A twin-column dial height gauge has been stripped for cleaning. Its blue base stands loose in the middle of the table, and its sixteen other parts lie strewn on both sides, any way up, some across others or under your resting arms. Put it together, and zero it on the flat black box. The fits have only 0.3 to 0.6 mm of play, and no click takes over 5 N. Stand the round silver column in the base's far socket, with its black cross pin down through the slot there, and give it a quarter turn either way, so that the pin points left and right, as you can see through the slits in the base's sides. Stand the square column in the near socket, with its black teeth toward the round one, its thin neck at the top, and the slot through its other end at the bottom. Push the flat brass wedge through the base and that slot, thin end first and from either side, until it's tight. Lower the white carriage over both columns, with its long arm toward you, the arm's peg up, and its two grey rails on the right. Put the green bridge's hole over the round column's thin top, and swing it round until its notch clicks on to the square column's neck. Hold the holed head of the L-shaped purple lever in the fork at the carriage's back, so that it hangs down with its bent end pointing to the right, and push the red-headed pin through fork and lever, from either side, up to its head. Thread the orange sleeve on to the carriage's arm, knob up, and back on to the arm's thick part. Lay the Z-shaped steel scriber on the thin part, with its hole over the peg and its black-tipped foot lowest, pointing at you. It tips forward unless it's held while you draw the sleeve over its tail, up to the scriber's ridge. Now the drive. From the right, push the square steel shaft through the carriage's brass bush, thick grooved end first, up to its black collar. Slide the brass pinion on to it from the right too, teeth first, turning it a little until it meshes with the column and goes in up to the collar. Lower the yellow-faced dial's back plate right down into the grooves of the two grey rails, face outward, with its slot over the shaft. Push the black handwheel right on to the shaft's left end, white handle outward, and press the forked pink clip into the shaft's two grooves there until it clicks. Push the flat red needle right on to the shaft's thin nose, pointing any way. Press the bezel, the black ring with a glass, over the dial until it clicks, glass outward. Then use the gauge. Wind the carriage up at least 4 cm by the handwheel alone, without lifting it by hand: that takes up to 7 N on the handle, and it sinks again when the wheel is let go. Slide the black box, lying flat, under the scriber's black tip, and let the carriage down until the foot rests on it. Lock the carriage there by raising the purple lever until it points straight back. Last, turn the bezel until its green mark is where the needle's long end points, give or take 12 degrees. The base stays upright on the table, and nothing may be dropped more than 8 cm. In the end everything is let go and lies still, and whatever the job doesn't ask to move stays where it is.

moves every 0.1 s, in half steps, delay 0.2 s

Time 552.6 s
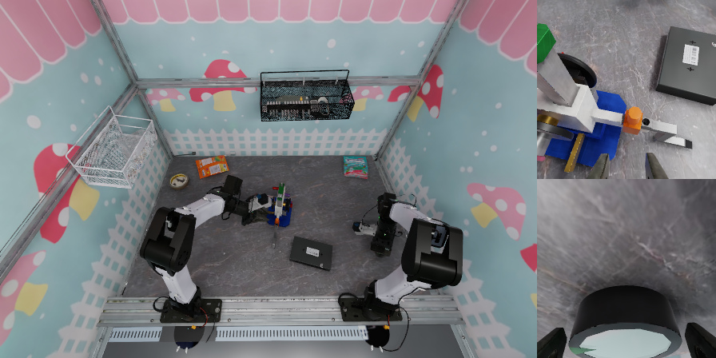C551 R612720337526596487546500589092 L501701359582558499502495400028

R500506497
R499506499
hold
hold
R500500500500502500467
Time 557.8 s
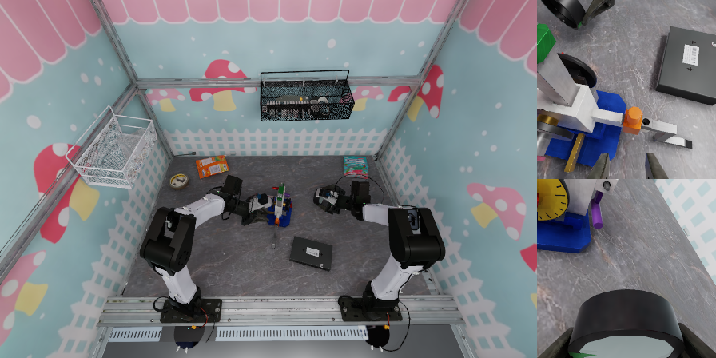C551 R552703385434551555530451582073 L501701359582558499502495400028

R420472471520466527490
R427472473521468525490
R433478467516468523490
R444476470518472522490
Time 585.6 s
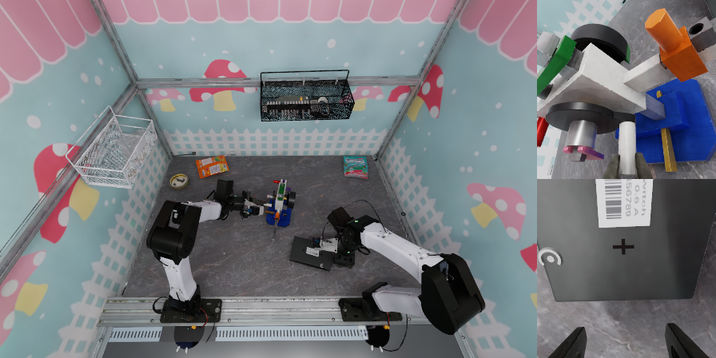C551 R565718322504600497524502597062 L499702376590538520487568428011

R462512509
R456506509
R447500514
R440498518504502504500
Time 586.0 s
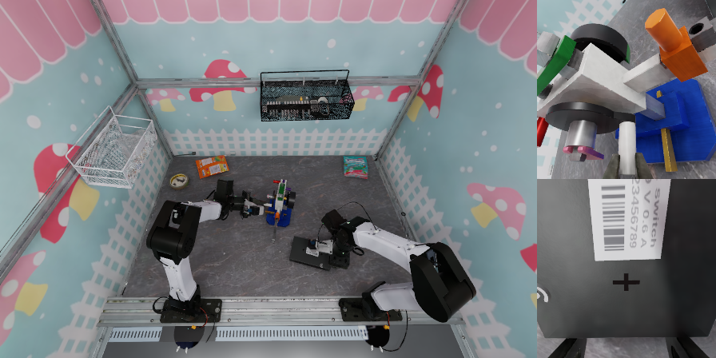C551 R561720323505600497523502597062 L499702376590538520487568428011

R437500518503504506500
R437500518503504506500
R434500518503504506500
R436500517503504506500
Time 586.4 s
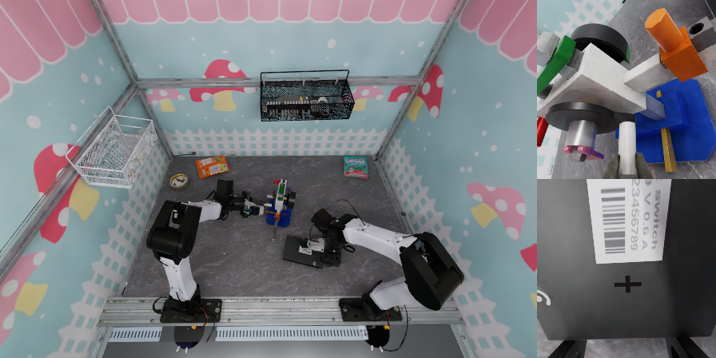C551 R553720325506600497523502597062 L499702376590538520487568428011

R443500513503504506500
R452500510503504506500
R464500506501504504500
R469500505
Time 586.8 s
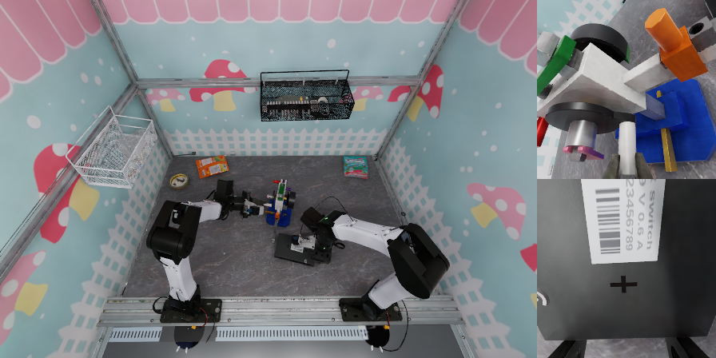C551 R546720327505600497523501597062 L499702376590538520487568428011

R470502503
R469502505
R467502503
R467500503
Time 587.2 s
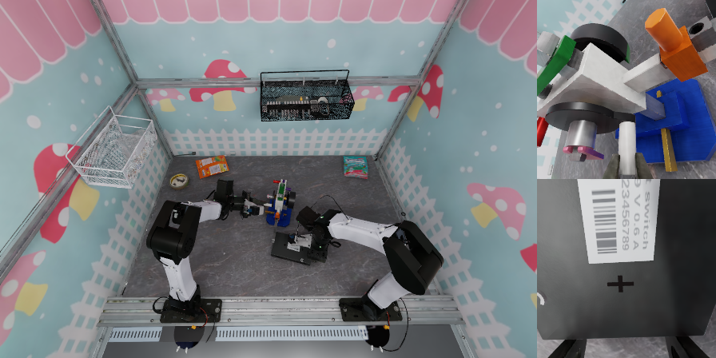C551 R543720328505600498524501597062 L499702376590538520487568428011

R469500502
R476502501
R482502498
R486502497
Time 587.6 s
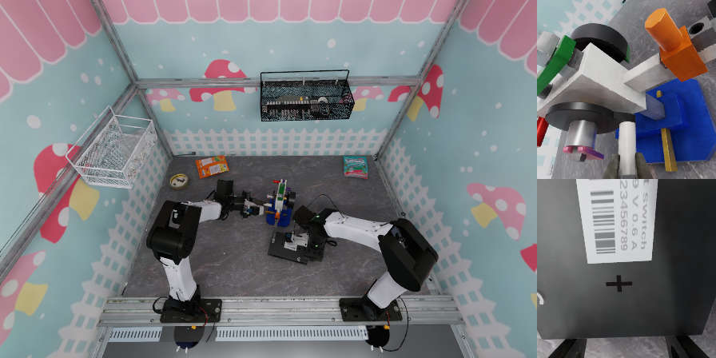C551 R540720329505600498524501597062 L499702376590538520487568428011

R486502497
R486502497
R486502497
R487502498
R490502501
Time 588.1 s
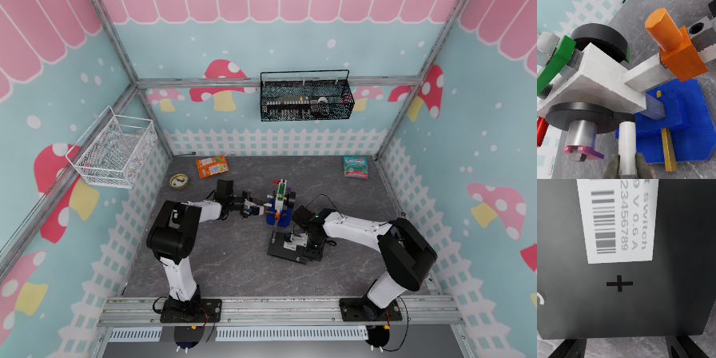C551 R540720329505600498525501597062 L499702376590538520487568428011

R493500501
R494500503
R496500501
hold
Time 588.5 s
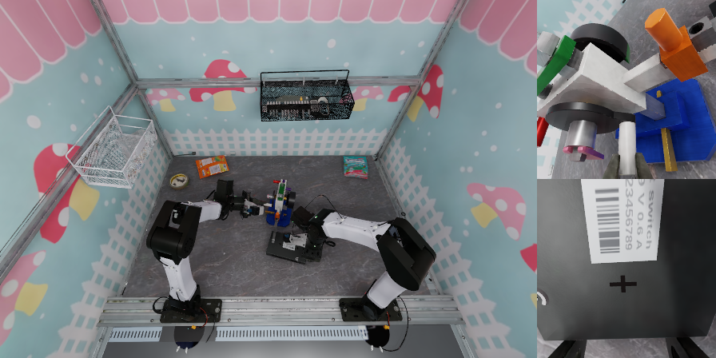C551 R539720329504600498525501597062 L499702376590538520487568428011

hold
hold
hold
hold
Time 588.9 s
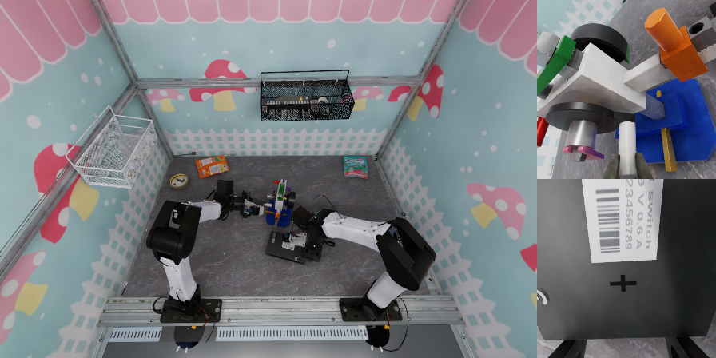C551 R538720329503600498525501597062 L499702376590538520487568428011

R516490496 L502496496
R530478494 L503492492
R530450494 L503490492
R527422494499500501500 L500486492
R527424494 L500486492
R511428509493502507500 L500484492
R501438518487502515500 L500484492
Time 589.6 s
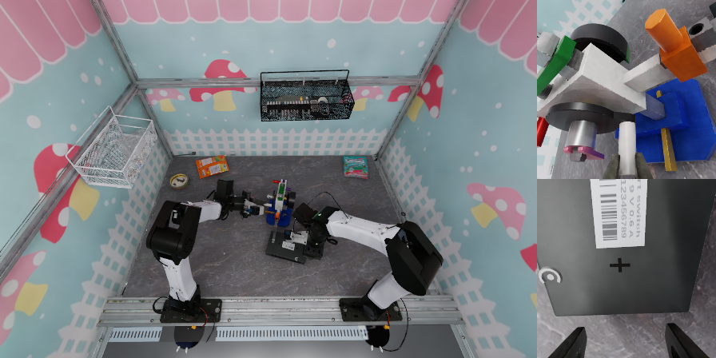C551 R538712331499600500525500597062 L499701376590539520487567427011

R498448521487502518500 L502484493
R489460532485500525500 L502482493
R485474536484498529500 L502480493
R489486527485498522500 L502480493
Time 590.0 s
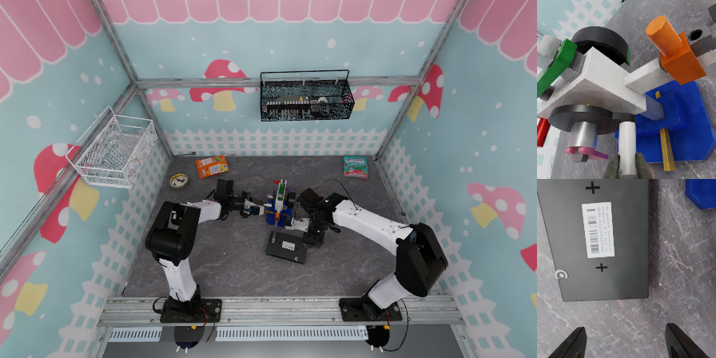C551 R535702337489599500527503596062 L499701375590539520487567427011

R486484538491496528490 L502478493
R482480548495496535490 L500478494
R485482542496496531494 L502478496506502497490
R489480555501498533493 L502476496506502497490
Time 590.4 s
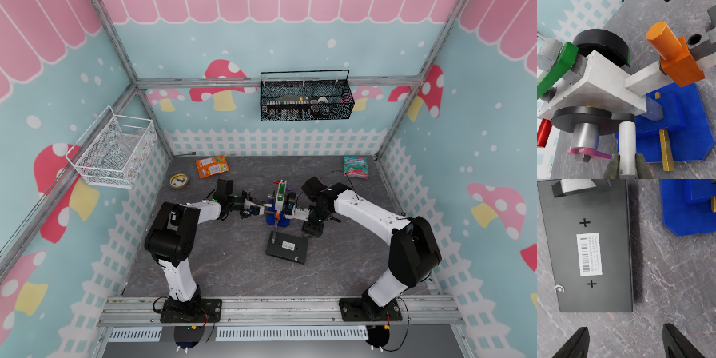C551 R531699345473596495526513596053 L499700375590540520487567427011

R487478559502496537493 L503474497506502497490
R487474570505494540490 L501472499506502497490
R492474576507496540494 L501470499504502496490
R497474572512494539492 L501468499504502496490
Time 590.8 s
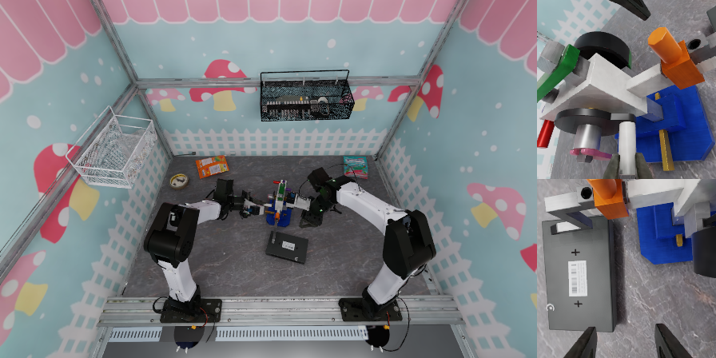C551 R530695355456590496525516596043 L499700374589540520487566426011

R498474568512494539495 L503466500506502497490
R502476569514494539492 L503468500507502496490
R505478572516494537494 L504472502507502496490
R508480572517496536492 L503474503507502496490
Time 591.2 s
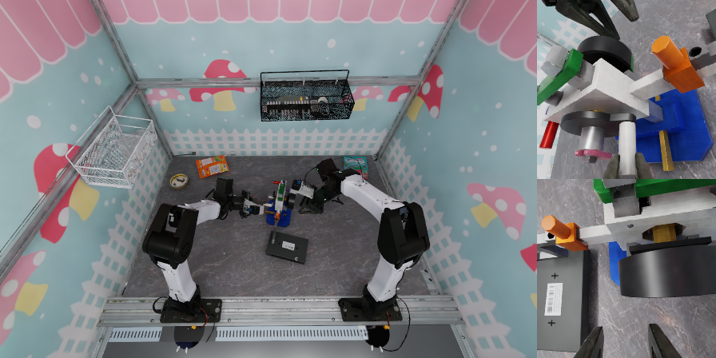C551 R530692367441581501522515597034 L499699374589540520486566426011

R509480574520496536495 L503476503507502496490
R511484572522496535495 L503476503507502496490
R511488572523494533500 L504478502506502497490
R505504572525494532500 L503484503
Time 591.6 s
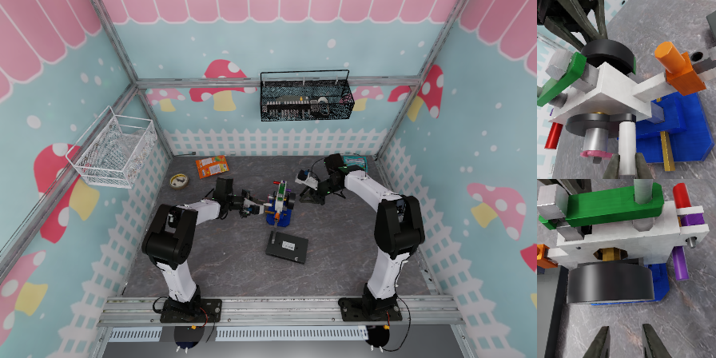C551 R532690379428569507519510598026 L499698374590540520486567427011

R500514566525494529500 L501492501
R499514551521496525500
R493516534514498517500 L499510490
R490518518510498513500 L499512490494502500490
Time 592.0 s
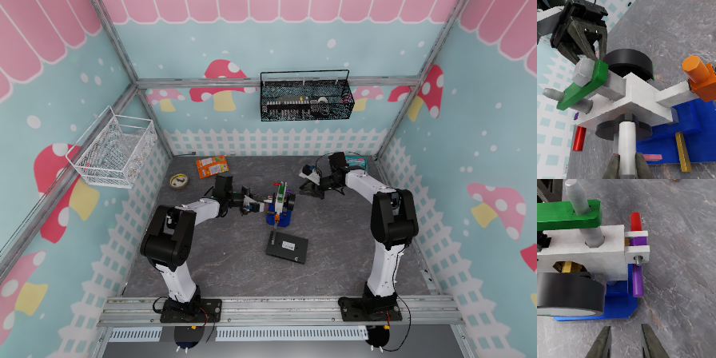C551 R532693389420558512517503599025 L499694376590538522487570430011

R488526508505500509500 L499512490494502500490
R493532501 L500510489494502500490
R493534498 L500512489494502500490
R492530497496500504500 L500510489494502500490
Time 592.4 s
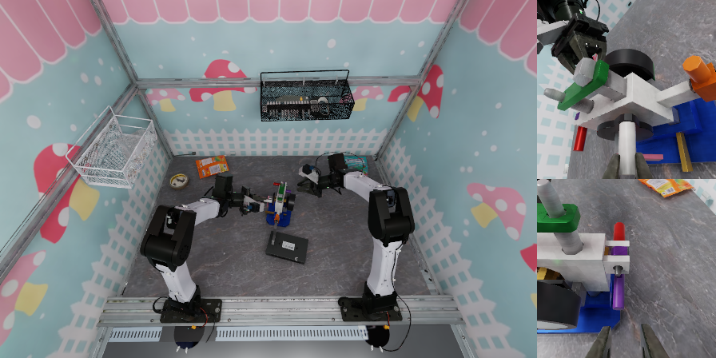C551 R530695392417554516516496599025 L499694376590538522487570430011

R490530495494500503500 L499510490
R490532493494500503500 L499510490494502500490
R492532491493500501500 L500510492
R496526490493500501500 L500508494
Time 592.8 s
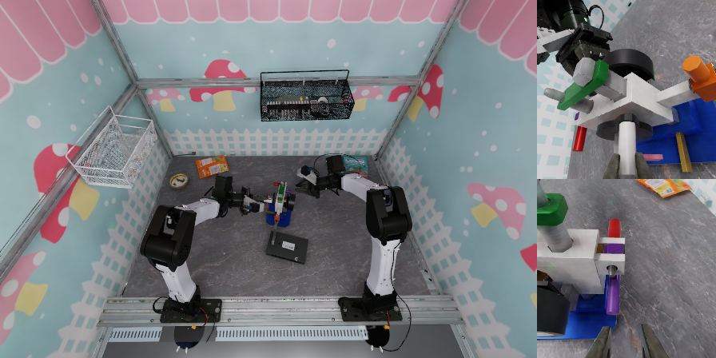C551 R529697393416552516516495599025 L499694376590538522487570430011

R500522492493500501500 L500506494
R505518490493500501500 L500506497
R503518489493500501500 L500506497
R505518487492500500500 L500504497
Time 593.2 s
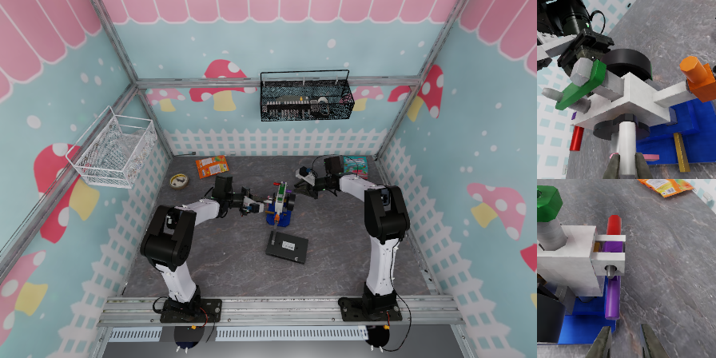C551 R527698393416552516516495599025 L499695375590538521487570430011

R506518489492502500500 L501504499
R505516490492502500500
R504512493493502501500
R503504497
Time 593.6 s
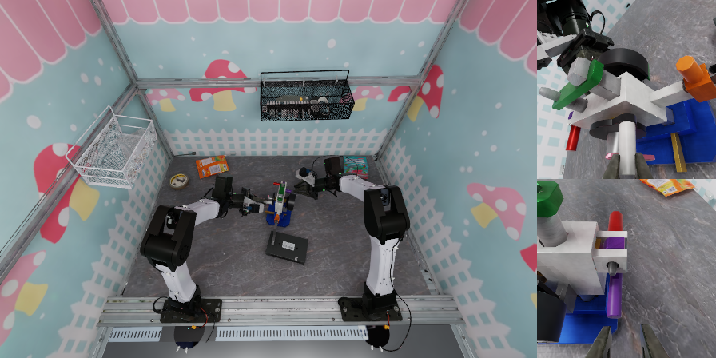C551 R528699392416552515516497599025 L499695375590538521487569429011

hold
hold
hold
hold
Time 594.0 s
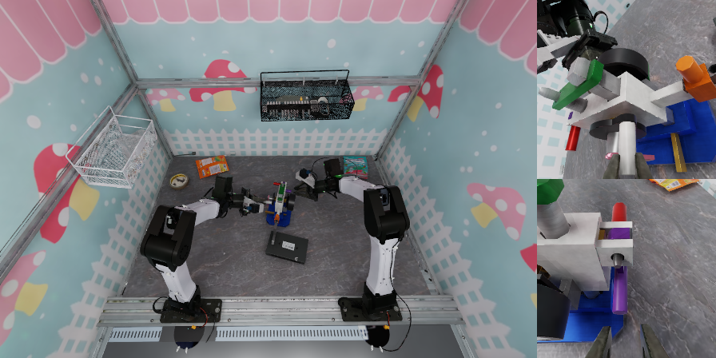C551 R528700392416552514516499599025 L499695375590538521487569429011

L500500506
L498496510
L501494513
L500492517
L502490520
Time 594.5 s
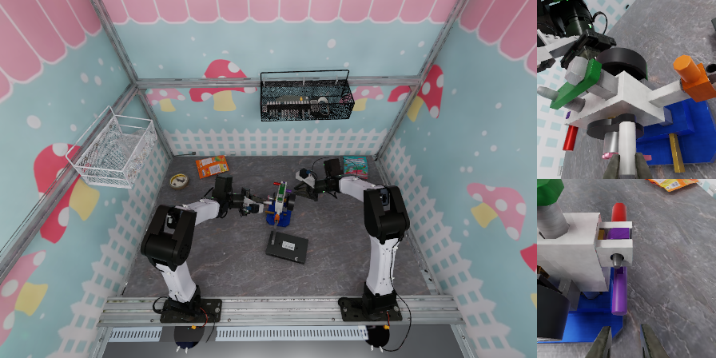C551 R528700392416552514516499599024 L499696375590538520487568428011

L502488523
L501488524504496502490
L502486526507496502490
L503486530507496502490
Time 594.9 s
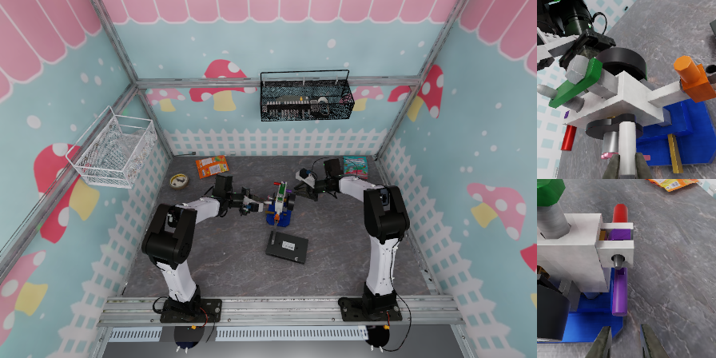C551 R528700392416552514516499599024 L499696375591538518486566426011

L503484533507496502490
L503484535510496502490
L506484538511494503490
L506484541513494502490
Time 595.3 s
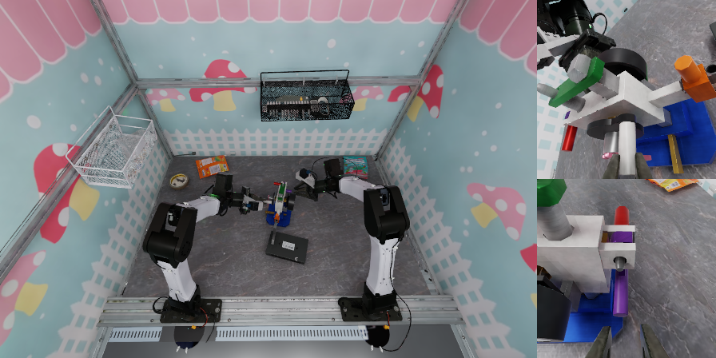C551 R528700392416552514516499599024 L499696375591538516486565425011

L507484545514492503490
L509484550514492503490
L508484553515492505490
L508486555515492505490
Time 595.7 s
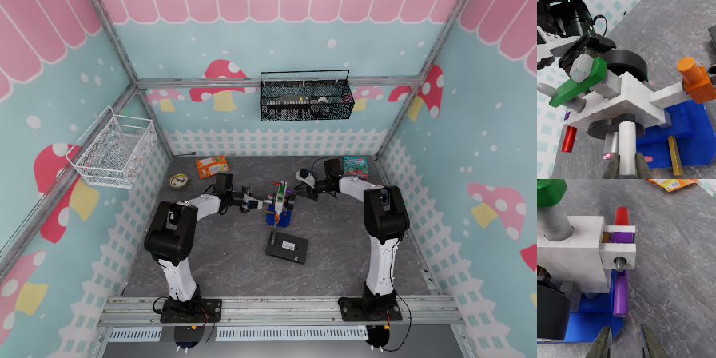C551 R528700392416552514516499599024 L499695376592537514486564424011

L507492548513492505490
L505498534508492506490
L502498523507492504490
L501496518505492506490
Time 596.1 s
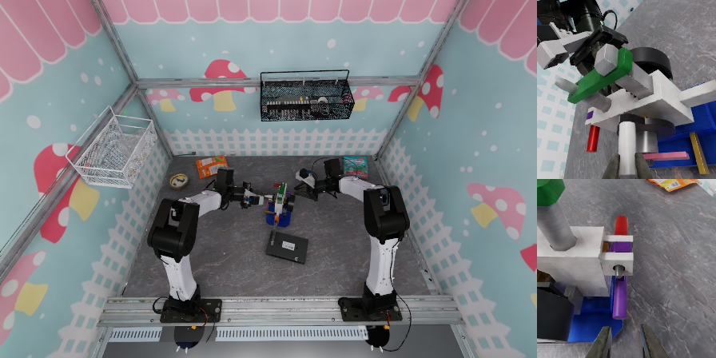C551 R528700392416552514516499599024 L500694381591537517487567427011

L501496516504494504490
L501498516504494504490
L500496514503496503490
L500496511
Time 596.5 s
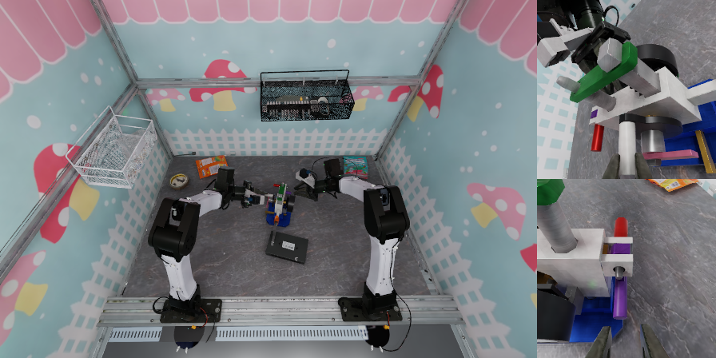C551 R528700392416552514516499599024 L501694383591538519487568428011

L498496507
L498494504
L497496503
L499496501
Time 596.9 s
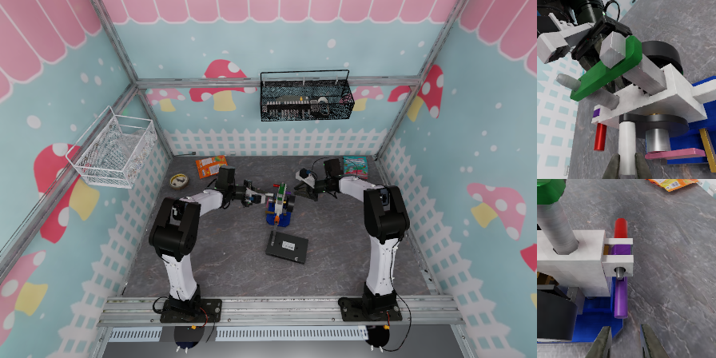C551 R528700392416552514516499599024 L501694384590539520487568428011

L499496501
L499496501
L499496501
L500496500
L500496500
L501496501
L500496500
L501496501
L501500501
L501504504
L501504507
L503504509
L503502509
L503500509
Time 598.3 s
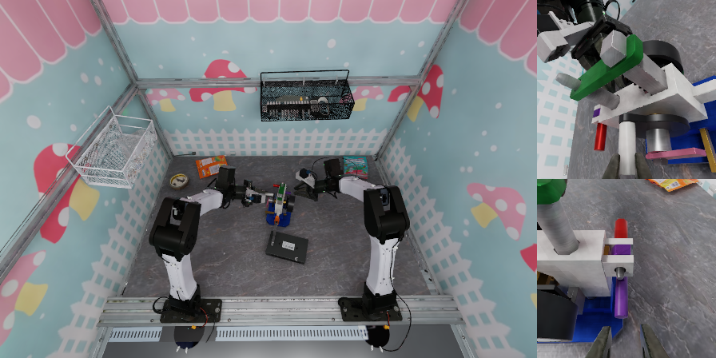C551 R528700392416552514516499599024 L501694384590539520487568428011

L501500507
L503500506
L501498504
L503498503
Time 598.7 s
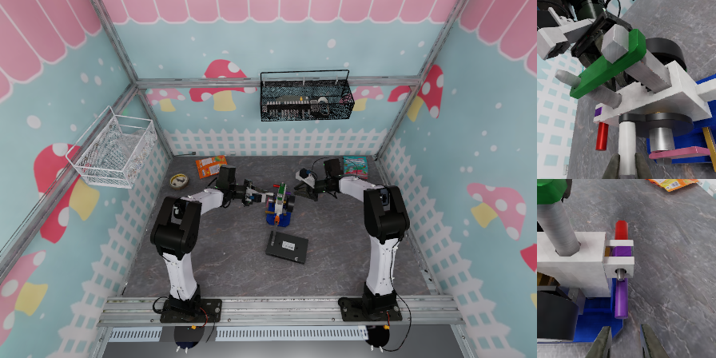C551 R528700392416552514516499599024 L501695385590539520487567427011

L503498503
hold
hold
hold
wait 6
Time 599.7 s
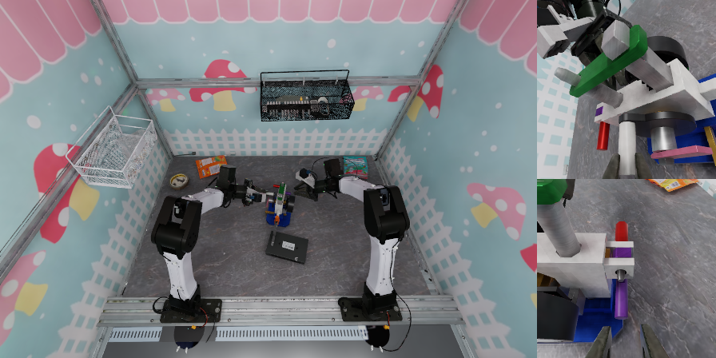C551 R528700392416552514516499599024 L501695385590539520487568428011

L501500501
L500504503
L501504504
L501502507
L501500504
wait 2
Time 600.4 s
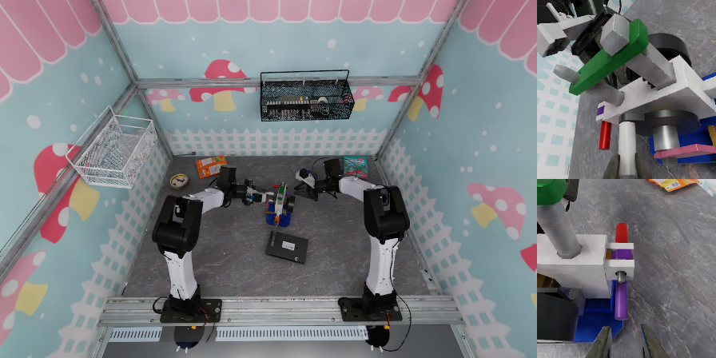C551 R528700392416552514516499599024 L501696387590539520487569428011

hold
hold
R496506501
R490510501
R489512503
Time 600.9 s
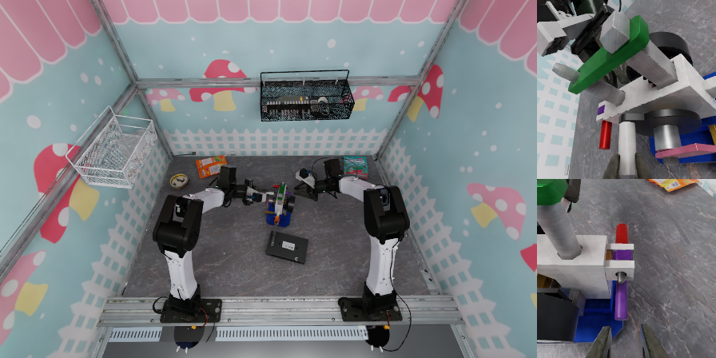C551 R528700392416552514516499599024 L501696387590539520487568428011

R486516502
R483520502497502500500
R480526502
R483526502494502500500
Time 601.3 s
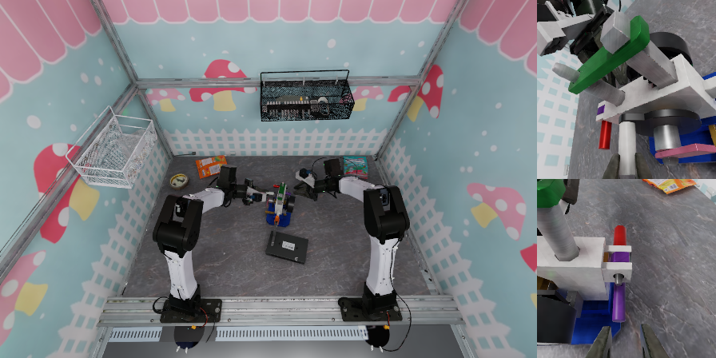C551 R527700392415551515516497599024 L501696387590539520487568428011

R489526503494502497500
R494528503494502497500
R496528501494502497500
R496528501494502497500
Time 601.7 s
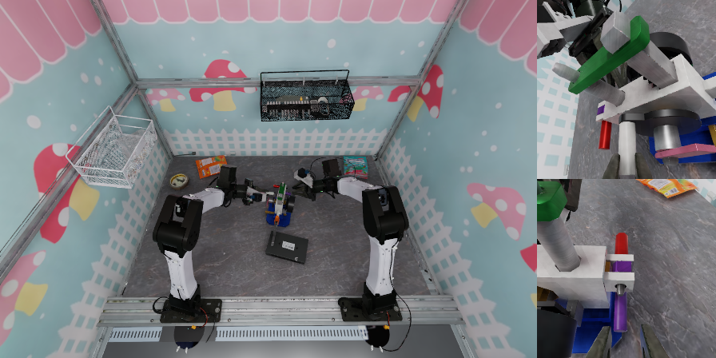C551 R525700392415550516516497599024 L501696387590539520487568428011

R496528501494502497500
R496528501494502497500
R497524500494502497500
R500512500
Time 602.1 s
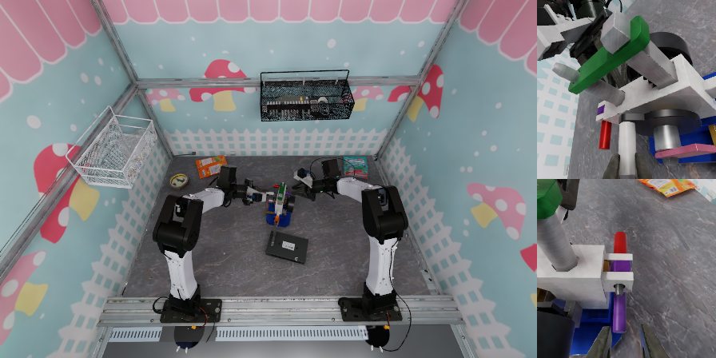C551 R525701392415551515517499599024 L501696387590539520487568428011

hold
hold
R494502500
R490506501
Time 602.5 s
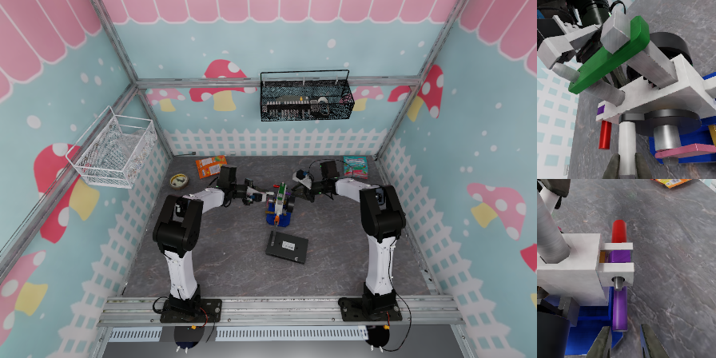C551 R525703392416552515518500598024 L501696387590539520487568428011

R487510501
R486514502
R486516502497502500500
R486516502
R490510501
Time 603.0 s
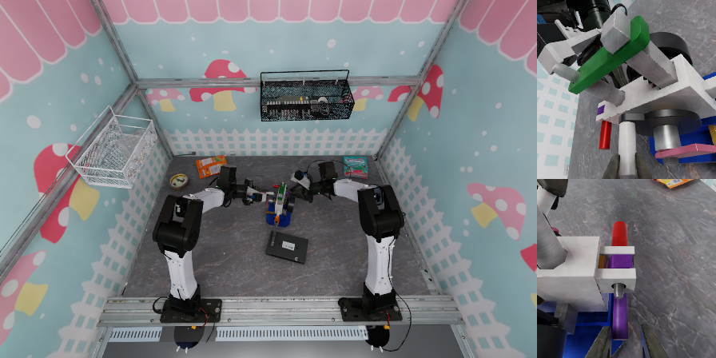C551 R523704393416552515518500598024 L501696387590539520487568428011

R496506501
hold
hold
hold
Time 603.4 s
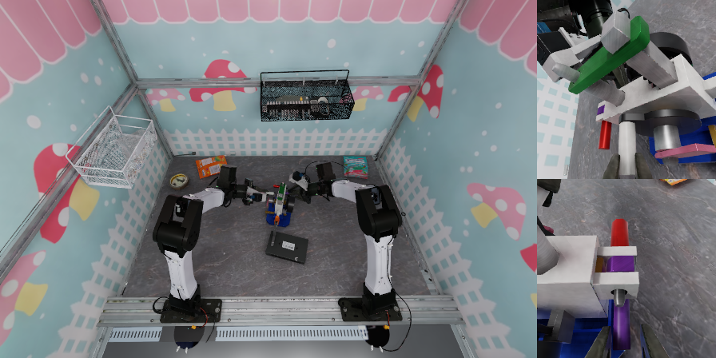C551 R521706393416552515518501598024 L501696387590539520487568428011

hold
R503500509510500499500
R504500518521500496500
R505496523530500494500
R505492526537500493500
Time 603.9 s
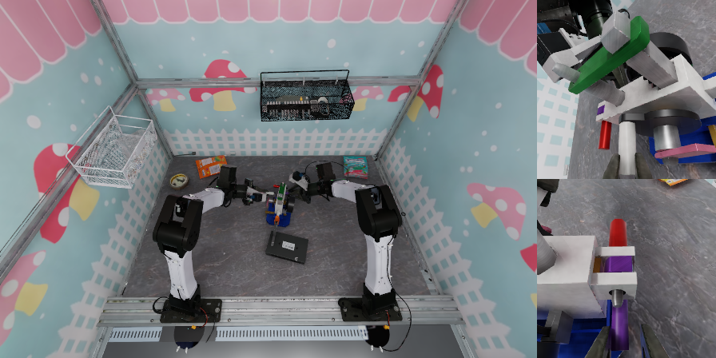C551 R521706393416552517519499598024 L501696386590539520487568428011

R505488526540500493500
R503480527545500493500
R502470528548498493500
R501462530550498491500
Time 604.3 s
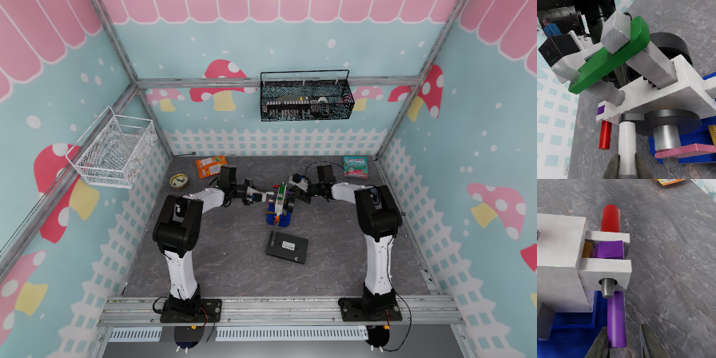C551 R522709395418553524519485597024 L501696386590539520487568428011

R499452528551498493500
R498448527551498493500
R499442525553498494500
R498432527555498494500
